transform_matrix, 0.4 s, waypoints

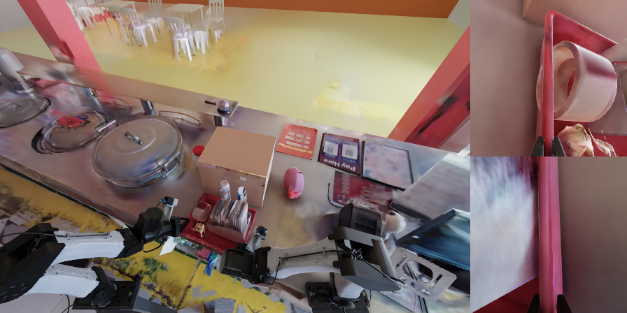R 139 -79 45, 59 19 -78, -36 -81 -46, 15. L 250 152 53, 56 -59 -58, -33 -80 50, 8. Camera -108 -70 836, 68 2 -74, 0 -100 -2
right matrix: 0.724 -0.357 0.591 0.139 -0.554 -0.811 0.188 -0.079 0.412 -0.463 -0.785 0.045; gripper: 0.015
left matrix: 0.762 -0.330 0.557 0.250 0.087 -0.800 -0.594 0.152 0.641 0.501 -0.581 0.053; gripper: 0.008

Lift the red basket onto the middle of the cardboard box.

right matrix: 0.729 -0.346 0.591 0.120 -0.541 -0.821 0.186 -0.093 0.420 -0.455 -0.785 0.067; gripper: 0.026
left matrix: 0.761 -0.327 0.560 0.250 0.088 -0.803 -0.589 0.154 0.643 0.498 -0.582 0.052; gripper: 0.005
